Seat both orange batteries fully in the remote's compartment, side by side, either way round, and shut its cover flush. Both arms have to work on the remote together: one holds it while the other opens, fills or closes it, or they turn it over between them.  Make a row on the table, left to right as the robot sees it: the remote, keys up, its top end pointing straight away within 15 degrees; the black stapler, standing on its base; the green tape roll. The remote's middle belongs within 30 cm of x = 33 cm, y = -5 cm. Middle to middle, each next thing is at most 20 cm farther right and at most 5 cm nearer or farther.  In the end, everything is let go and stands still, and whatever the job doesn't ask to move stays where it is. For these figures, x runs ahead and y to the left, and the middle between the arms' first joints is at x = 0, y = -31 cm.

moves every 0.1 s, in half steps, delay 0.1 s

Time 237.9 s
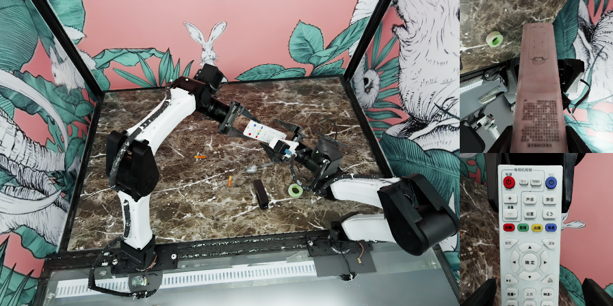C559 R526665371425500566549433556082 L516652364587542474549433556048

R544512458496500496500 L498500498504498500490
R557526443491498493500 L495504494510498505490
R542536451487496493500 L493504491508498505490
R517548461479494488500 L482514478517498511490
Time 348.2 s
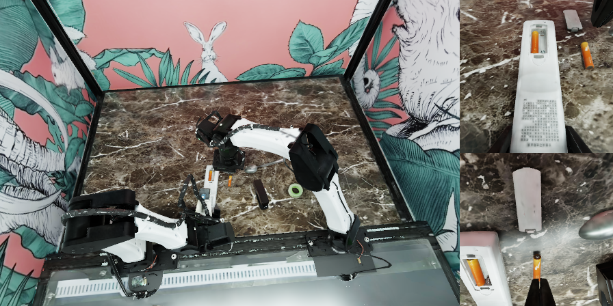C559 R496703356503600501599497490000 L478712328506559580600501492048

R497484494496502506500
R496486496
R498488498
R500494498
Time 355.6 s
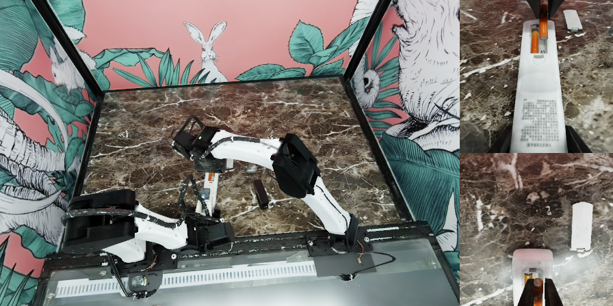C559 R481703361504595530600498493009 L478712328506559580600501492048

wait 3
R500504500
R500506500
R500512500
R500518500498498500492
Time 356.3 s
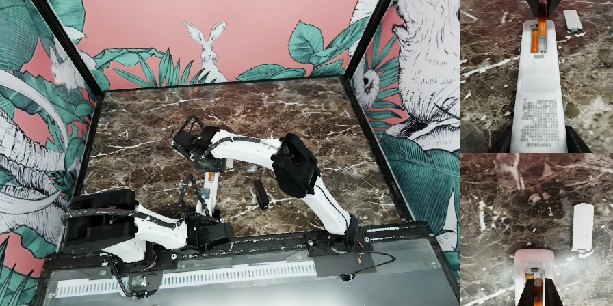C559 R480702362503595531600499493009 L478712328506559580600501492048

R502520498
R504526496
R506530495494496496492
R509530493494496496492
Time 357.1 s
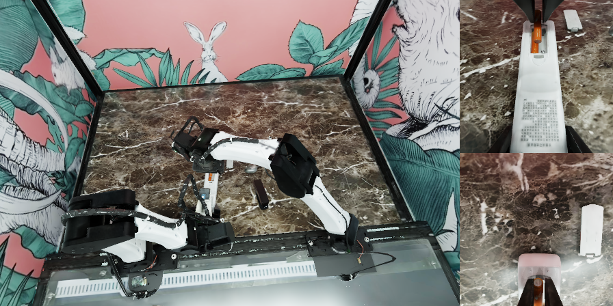C559 R479705362502595532600500493009 L478712328506559580600501492048

R509516493494496496492
R509516493494496496492
R507516491496496496492
R507516491
R507514493
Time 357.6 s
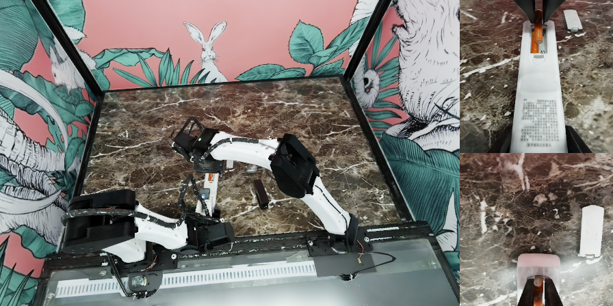C559 R480706362503595531600498495009 L478712328506559580600501492048

R498504498
R496498500
R496498498
R496496500
R498496500
R498496500
R498496500
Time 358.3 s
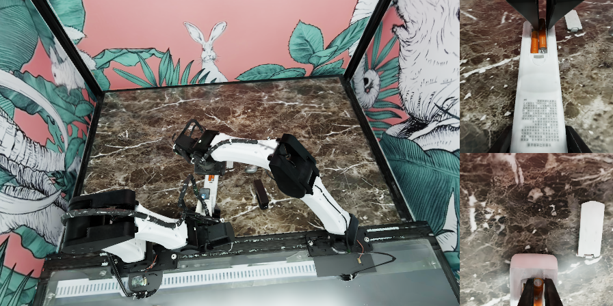C559 R480707361504595530600497495009 L478712328506559580600501492048

R498496502
R500496502
R498496502
R500496502
R500496502
R498496502
R498496502
R500496502
R500496504
R500496502
R498498500500500502505
R498498498
R499498494
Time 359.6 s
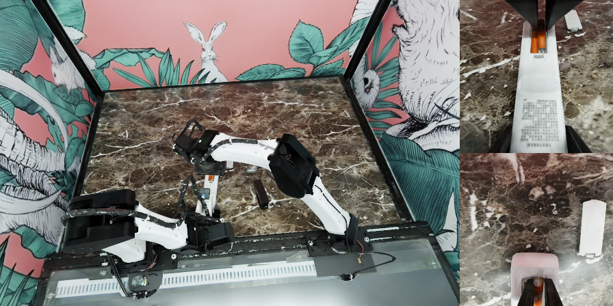C559 R480707361503595529600498495009 L478712328506559580600501492048

R499498490
R499498484
R500500480
R498500474
R499500470498500502500
R499500468
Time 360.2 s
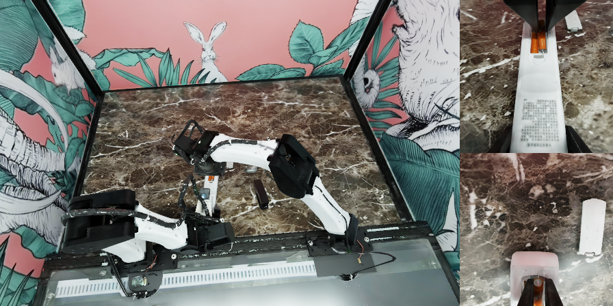C559 R480707361504595530600497496009 L478712328506559580600501492048

R499500462494500503500
R498502458492500503500
R498502454492500503500
R498502456492500503500
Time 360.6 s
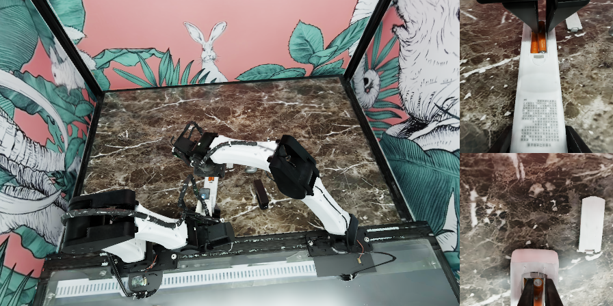C559 R480707360504595531600497496009 L478712328506559580600501492048

R498502456492500503500
R499502460490500503500
R499502462490500503500
R499502462490498503500
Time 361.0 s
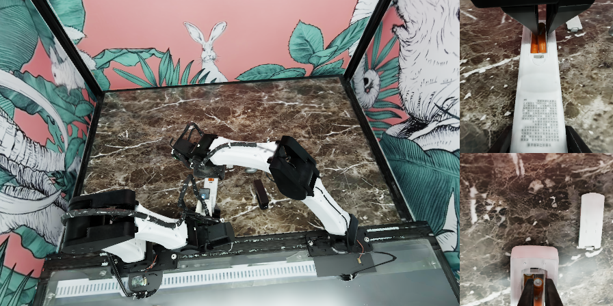C559 R480707359505595532600497495009 L478712328506559580600501492048

R499502462490498503500
R499502462490498503500
R497502464490498503500
R497502464490498503500
R497502466490498501500
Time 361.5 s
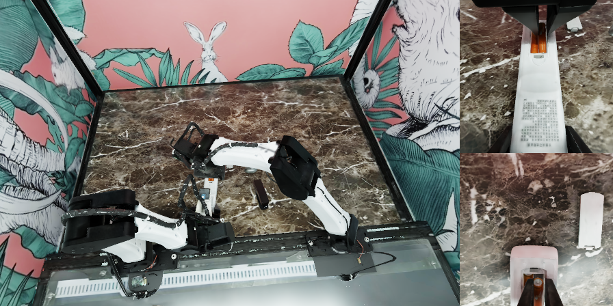C559 R480707359504594533600498494009 L478712328506559580600501492048

R497502466490496501500
R497502466490496501500
R495502463490496501500
R495502461490496501500
R496502455490496501500
R496502451488496501500
R494504451486496499500
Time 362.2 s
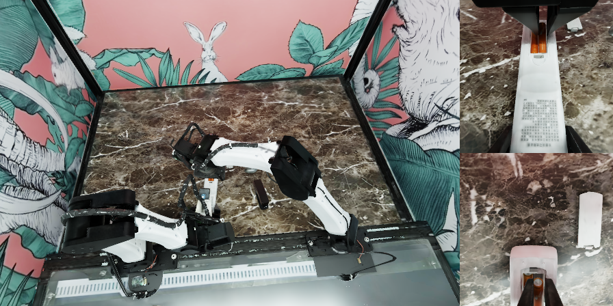C559 R480707359504594534600499493009 L478712328506559580600501492048

R494504449482496497500
R494506451476496494500
R494510451473496492500
R498518454469496487500
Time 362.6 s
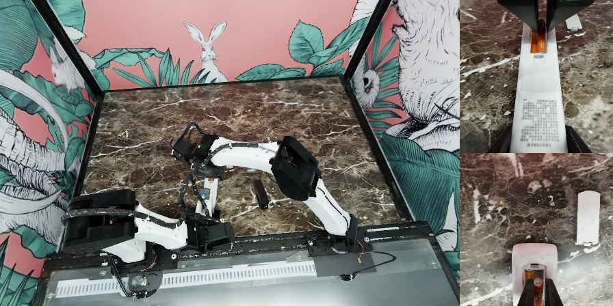C559 R479705358503595532600499493009 L478712328506559580600500492048

R507528462471498484500
R517524489479504482500
R522524500484504481500
R522522504487504483500
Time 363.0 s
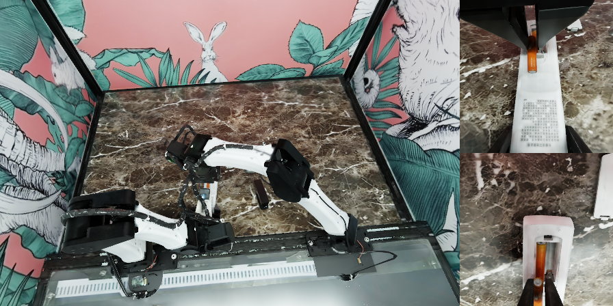C559 R476706351505598520600496496009 L478712328506559580600500492048

R522522504489504485500
R522520504493504487500
R522520504495504490500
R522520504495502490500
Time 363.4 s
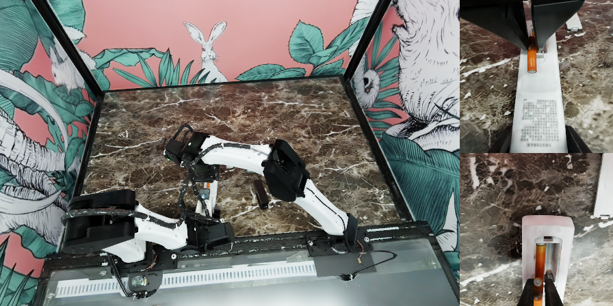C559 R476706351507598517600494495009 L478712328506559580600500492048

R522520504495502490500
R522520504495502490500
R520518502497502490500
R518518500497500490500
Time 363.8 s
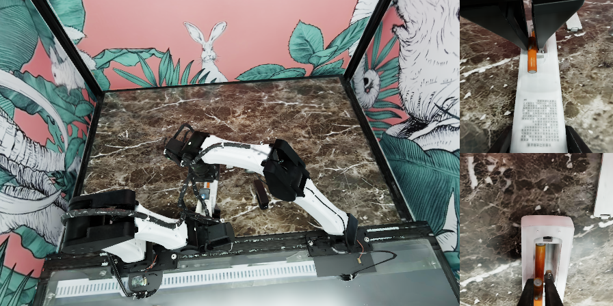C559 R477706351507598516600494495009 L478712328506559580600500492048

R518518500499500490500
R518518500499500490500
R514510499499500492490
R512504501499500494491
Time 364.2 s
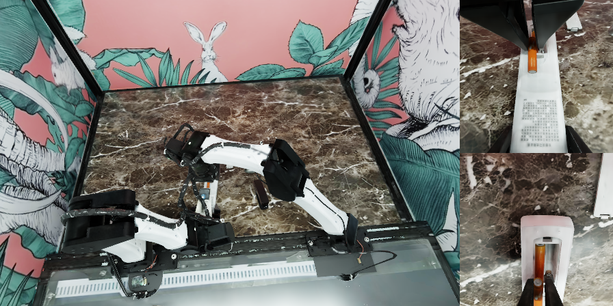C559 R477706351507599516600494495009 L478712328506559580600500492048

R508490505502500496491
R505478510504502498492
R506472523510502501492
R505466537516504503492
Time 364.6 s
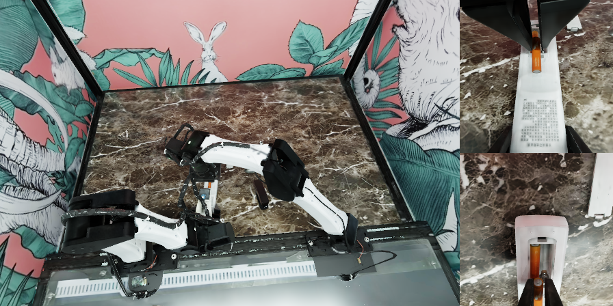C559 R478706351510598515599491494009 L478712328506559580600501492048

R504462549524504504492
R505460559528506504492
R503458558528506506492
R503458556528506506492
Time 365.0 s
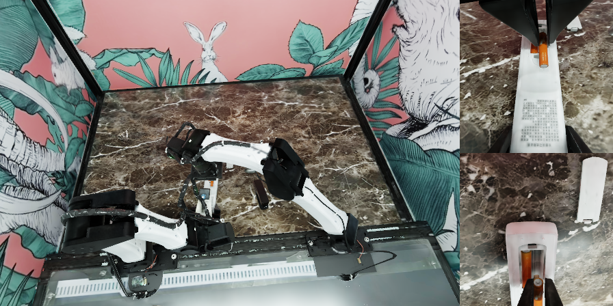C559 R480706353513598517599488493009 L478712328506559580600501492048

R501458554527504508492
R498458548525504508492
R496464546525504508492
R498470544523504508492
